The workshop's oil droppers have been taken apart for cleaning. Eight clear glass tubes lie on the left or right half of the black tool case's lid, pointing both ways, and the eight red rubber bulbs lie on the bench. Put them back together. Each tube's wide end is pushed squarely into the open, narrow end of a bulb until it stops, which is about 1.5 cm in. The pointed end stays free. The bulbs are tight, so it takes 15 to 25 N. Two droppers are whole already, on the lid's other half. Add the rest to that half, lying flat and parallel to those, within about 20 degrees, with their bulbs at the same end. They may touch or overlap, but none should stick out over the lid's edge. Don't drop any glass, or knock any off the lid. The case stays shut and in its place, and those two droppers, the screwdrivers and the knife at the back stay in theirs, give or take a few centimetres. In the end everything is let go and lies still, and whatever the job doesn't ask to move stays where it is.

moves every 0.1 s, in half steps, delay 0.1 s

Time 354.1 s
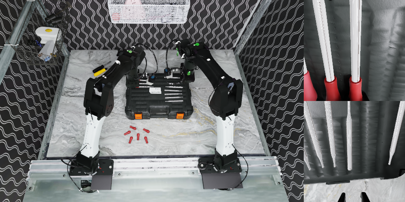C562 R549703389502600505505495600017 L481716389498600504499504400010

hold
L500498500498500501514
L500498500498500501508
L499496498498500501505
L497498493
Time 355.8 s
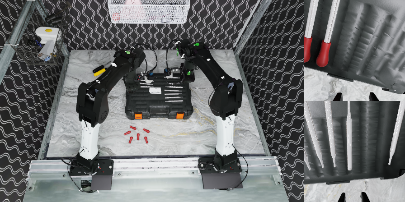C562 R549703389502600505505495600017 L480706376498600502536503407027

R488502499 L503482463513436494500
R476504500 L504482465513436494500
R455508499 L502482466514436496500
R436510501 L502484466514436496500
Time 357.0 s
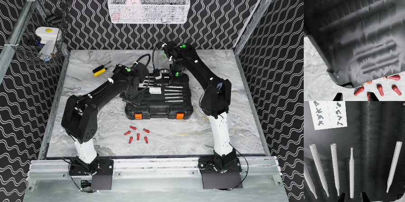C562 R536705389501600505505495600017 L483706356501600506594501466027

R494502501 L493492470512434497500
R494504501 L493492470514436496500
R496504500 L493492470514436496500
L492494468514436496500
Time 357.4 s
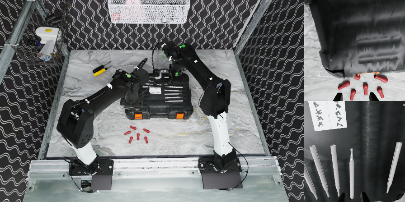C562 R535705389501600505505495600017 L483706350502600507600499494027

L493496470514434496500
L493498470512434497500
L491502471512434497500
L491504471512434497500
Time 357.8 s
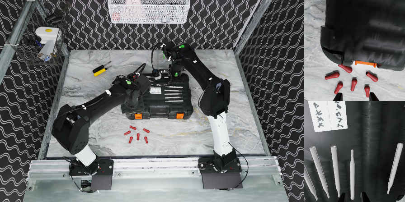C562 R535706389502600505505495600017 L484707344502600509597496522027

L488510470514434496500
L489512472514434496500
L489518476514434496500
L491520480514434496500
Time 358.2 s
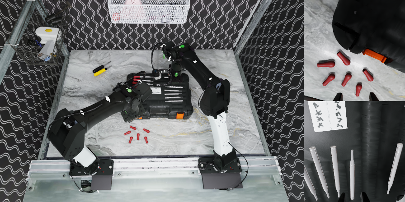C562 R535706389502600505505495600017 L484709338502599510587493548027

L491528485513434494500
L489532490514436493500
L488520499514452496500
L491518504514458496500
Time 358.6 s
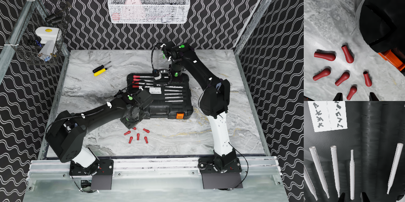C562 R535706389502600505505495600017 L484715333501599511570491571027

L493516508514462498500
L489522505513464499500
L488520503511470499500
L487514506512476501500
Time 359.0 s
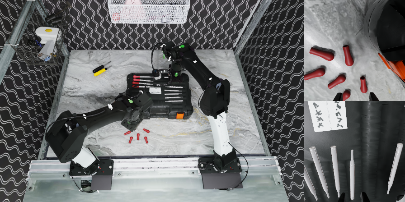C562 R535706389502600505505495600017 L484719333502599514557488581027

L487514506510480502500
L487514506510482502500
L486518502509480505500
L484520503509482505500
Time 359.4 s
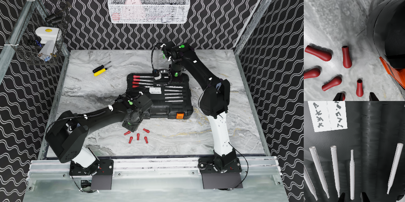C562 R535706389502600505505495600017 L485720334503599515550485585027

L486516502507486506500
L484512503507490506500
L483508501506492508500
L482508500506494508500
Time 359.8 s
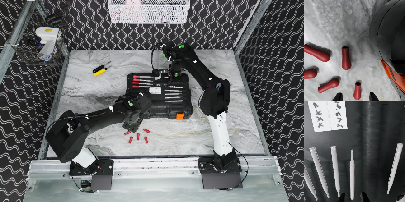C562 R535706389502600505505495600017 L485722334504599516545484588027

L482508500506496508500
L482508500506496508500
L485504501503498507500
L490500502504498505500
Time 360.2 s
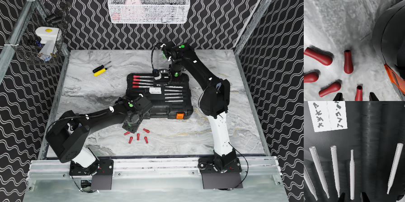C562 R535706389502600505505495600017 L484723334501598517544484588027

L495498503
hold
hold
hold
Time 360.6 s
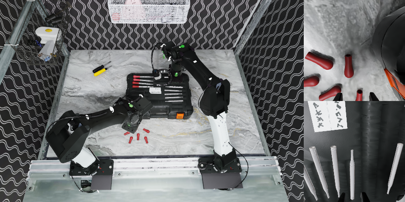C562 R535706389502600505505495600017 L483723334499598519543483588027

hold
hold
hold
hold
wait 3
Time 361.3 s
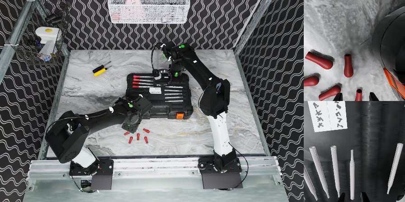C562 R535706389502600505505495600017 L483723334500598519543483588027

R500510500500500500505 L500512496
R502520499500500500505 L499526494
R504530498 L500534496
R504534498 L504536500499498498500
R501524502 L507538506
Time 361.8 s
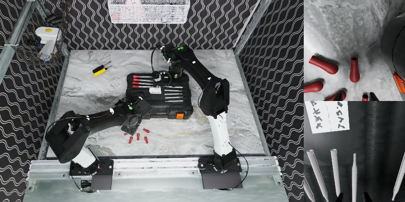C562 R535710388503600503505497600021 L482726333499598519544483588027

R499514507505500502500 L507540506
R499506507506500504500 L506534504
R500500504506500504500 L507528506
R503504501 L507526506
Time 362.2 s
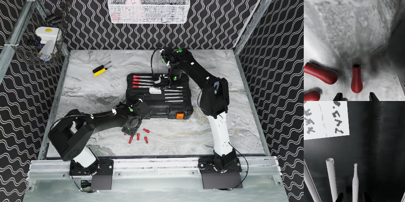C562 R535714388503600503505497600021 L482730333499598519544483588027

R503500501 L505528502
R501496502 L503524501
R501502502 L503522501
R503506501 L503522501
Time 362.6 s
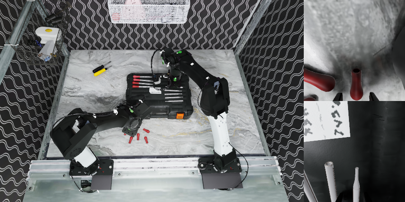C562 R535715388503600503505496600021 L482733333500598520543483588027

R503506501 L502522499
R504506498 L502518499
R504506498 L503512501
R504506498 L502512499
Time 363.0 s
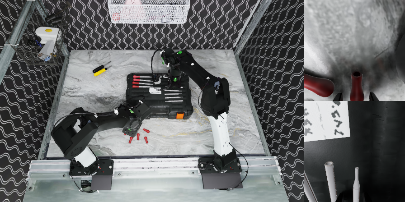C562 R535715388503600504505496600021 L482734333500598520543482588027

R504506498 L502510499
R504506498 L502512499
R504506500 L502510499
R503506501 L502506499
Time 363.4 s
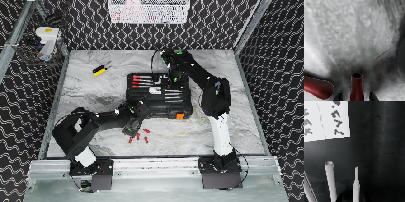C562 R535715388502600505505495600021 L483735333500598520543483588027

R502506499 L502506499
R501506497 L502506499
R501506497 L502506499
R501506497 L502506499
R501506497 L502506499
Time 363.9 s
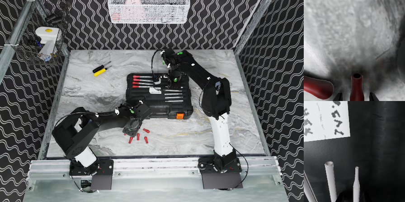C562 R535715388502600506505494600021 L483735333500598520543483588027

R501504497 L502506499
R501506497 L502506499
R501506497 L502506499
R501504497 L502506499
R501502497497500499493 L503502501498500501492
R502500499497500499493 L504500500498500501492
R500500500499500498489 L505500502500500500487
R499500503499500498493 L505502502499500498491
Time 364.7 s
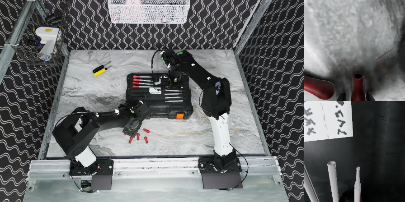C562 R535715388502600505505495600013 L482735333499598519543483589019

R500500504 L505500502499500498495
R501500506 L505500502
R500500504502500499494 L505500502501500497488
R500500504502500499494 L505500502501500497488
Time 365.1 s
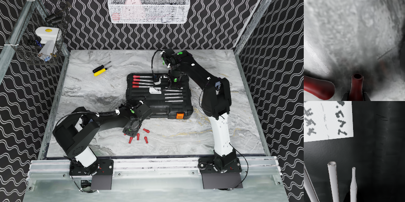C562 R535715388502600505505495600006 L482735333499598519543483589011

R500500504 L505500502499500498491
R500500504 L505500502499500498491
R500500504 L505500502501500497491
R500484504 L504488498
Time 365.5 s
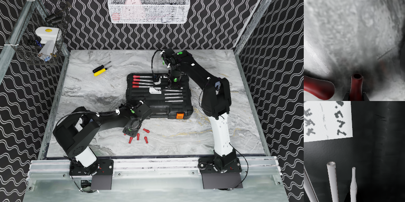C562 R535715388502600505505495600005 L482735333499598519543484589010

R500466504 L504478494
R500450500499506503496 L504456489
R503436492498510505496 L504436485
R500438487495522513496 L501416484500508496491
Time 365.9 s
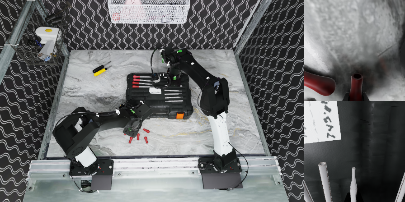C562 R534713390501600507505493600005 L483734333500598519543483589010

R498446486490532522496 L495410480499514494491
R491454486489542527496 L488410479498524492491
R485456492488548532496 L486410480498532490491
R477460493487550535496 L491416491499536487491
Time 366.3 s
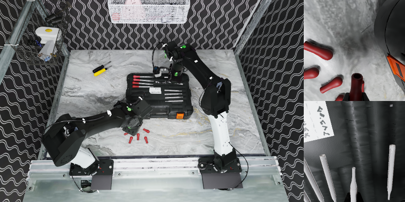C562 R534707391495600506519496598005 L486721331508598520547479586010

R471464494487550537496 L496420502500538487491
R468466497485550538496 L504434514500540487491
R465466501485550538496 L509442520502542486491
R465466505483548539496 L515452528505542482491
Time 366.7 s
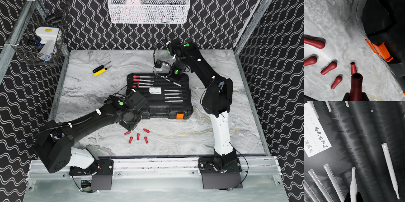C562 R532706391484599502539504592005 L487712333518597518556475579010

R463470506483548539496 L520462533507544481491
R462472509481548540496 L526468536509544481491
R462474509480548538496 L531468538510544480491
R461474507477548540496 L537464540516542477491
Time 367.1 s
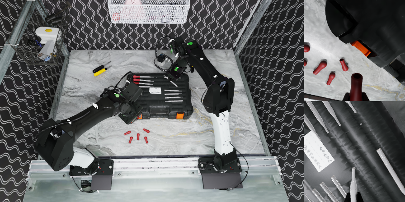C562 R529704393469595500559520578005 L489707339530594514567469567010

R461474507476546538496 L541460540518542476491
R463476506474546539496 L542462542519540475491
R463476506471544538496 L543464544521540475491
R463476506470542539496 L541466545523538474491
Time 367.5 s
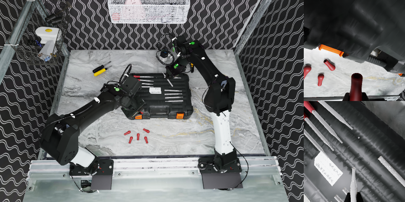C562 R526703394457590499570534563005 L494705344540591512573460555010

R461474507470542539496 L542466547523538474491
R461474507469540537496 L545464549525536473491
R461474507469538537496 L546462551527536472491
R463474506470534534496 L546462551530536470491
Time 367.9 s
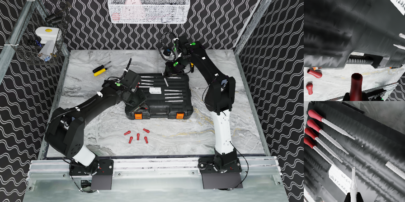C562 R521702396443582497575553538005 L500704352553584510576448539010

R465476505470532534496 L547462553530534470491
R467480505472528531496 L549462557532534469491
R466482503474526530496 L550462560532532469491
R468484502477522526496 L548464564532530469491
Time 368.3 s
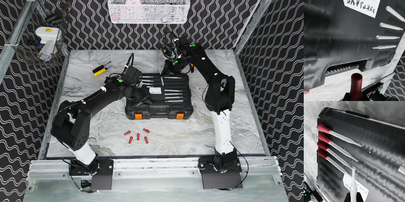C562 R518702397434575496573566518005 L506704359564577508573436524010

R470484501481520525496 L543464564531528472491
R477478502488514521496 L531466547527520478491
R478482499491510518496 L522466543525516482491
R478480499493508519496 L516468539520512486491
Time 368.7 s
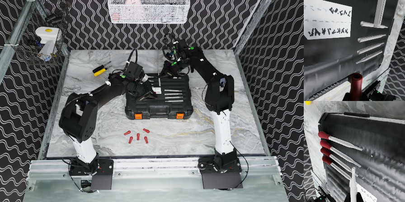C562 R515705397429570495570571504005 L511704366572569507569428511010

R479480499496506515496 L513470536516510488491
R480484496498504514496 L509478533514508491491
R480482496501502513496 L505482524512506492491
R480482494503500512496 L504484522512504492491
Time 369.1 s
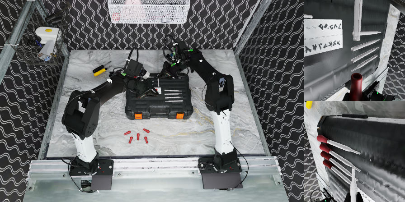C562 R514708398427568495568573498005 L513703370574567507567426507010

R481474493505498511496 L503486521510504493491
R481466493505498511496 L503488521511504495491
R481462493505498511496 L503488516511504495491
R483462492505498511496 L503486516513504494491
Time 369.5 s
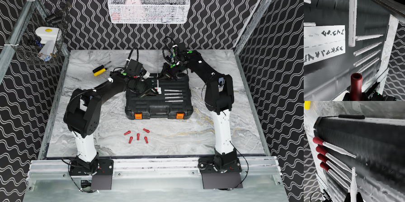C562 R513710398427568496568573497005 L513705371574567507566426507010

R485462492504498509496 L503486516513504494491
R485462492504498509496 L502486514511504495491
R488460493504498509496 L501488513509504496491
R491462495506498508496 L501484511509504496491
